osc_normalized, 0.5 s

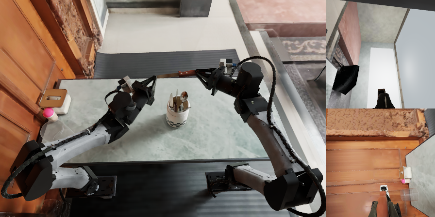R 334 -148 363, 63 77 -14, -7 -12 -99, 13. L 329 20 341, 84 -53 8, -1 14 99, 2. Camera -132 10 892, 51 -3 -86, -4 -100 1

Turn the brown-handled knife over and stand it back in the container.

[0.003, 0.000, 0.001, 0.000, 0.000, 0.000, 1.00, 0.007, -0.002, 0.002, 0.000, 0.007, 0.006, 0.49]
